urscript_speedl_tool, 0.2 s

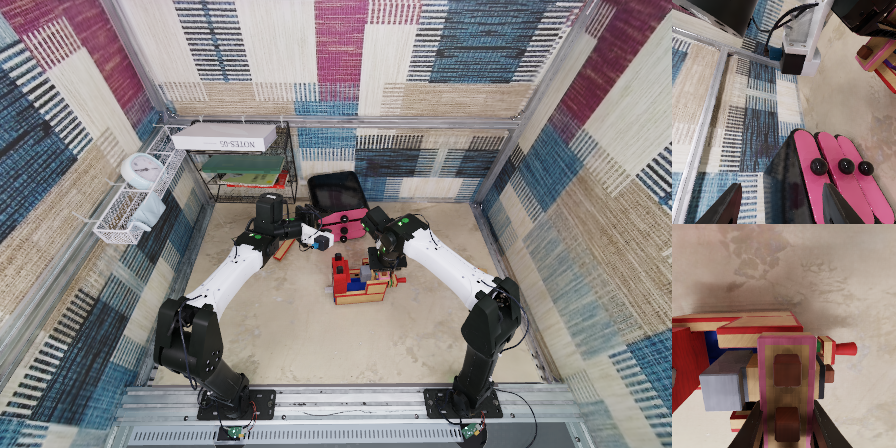R 146 753 438, 0 98 20, 100 -1 8, 31. L -19 635 518, 85 28 44, -9 90 -42, 53. Camera 911, 1 78 63, 100 -1 0

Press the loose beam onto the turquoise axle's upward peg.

speedl(in_tool([0.003, 0.005, 0.005, -0.02, 0.00, 0.03]), a=5) # right
rq_move(255) # right
speedl(in_tool([0.000, 0.000, 0.000, 0.00, 0.00, 0.00]), a=5) # left
rq_move(101) # left
